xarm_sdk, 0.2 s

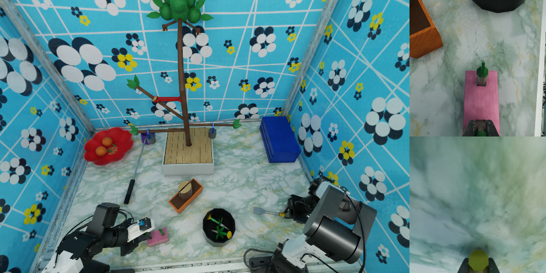R 177 -401 17, 8 30 -95, -97 25 0, 14. L 125 158 78, 15 -66 -73, -97 -23 0, 8. Camera -65 -43 839, 65 -4 -76, -7 -100 -1
right.set_servo_cartesian([177.1, -401.0, 16.8, -179.9, 17.8, -104.2])
right.set_gripper_position(129)
left.set_servo_cartesian([125.1, 157.8, 77.8, 180.0, -43.0, -76.9])
left.set_gripper_position(77)

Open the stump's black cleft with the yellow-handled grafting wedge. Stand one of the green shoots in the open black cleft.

right.set_servo_cartesian([170.2, -392.2, 48.7, -181.6, 18.8, -104.3])
right.set_gripper_position(0)
left.set_servo_cartesian([121.2, 159.3, 87.1, 178.6, -42.7, -76.0])
left.set_gripper_position(0)
